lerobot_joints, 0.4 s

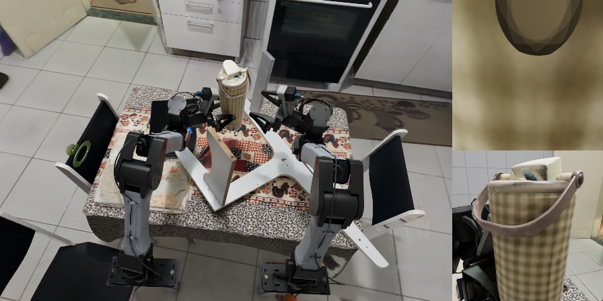R joints -3 110 64 61 -68 11, 466 -100 265, 41 91 10, 91 -42 4, 92. L joints -11 128 77 58 61 -7, 501 -11 194, 32 -95 6, -95 -31 3, 76. Camera -86 -3 891, 52 0 -86, 4 -100 2
{"right_j1.pos": -3.1, "right_j2.pos": 110.5, "right_j3.pos": 64.3, "right_j4.pos": 60.8, "right_j5.pos": -67.9, "right_j6.pos": 10.9, "right_grip.pos": 100, "left_j1.pos": -10.6, "left_j2.pos": 127.7, "left_j3.pos": 76.6, "left_j4.pos": 57.6, "left_j5.pos": 61.0, "left_j6.pos": -7.4, "left_grip.pos": 83}

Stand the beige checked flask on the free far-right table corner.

{"right_j1.pos": 1.6, "right_j2.pos": 117.6, "right_j3.pos": 69.3, "right_j4.pos": 70.4, "right_j5.pos": -62.7, "right_j6.pos": 19.6, "right_grip.pos": 100, "left_j1.pos": -10.5, "left_j2.pos": 127.5, "left_j3.pos": 76.6, "left_j4.pos": 58.0, "left_j5.pos": 61.4, "left_j6.pos": -7.3, "left_grip.pos": 39}
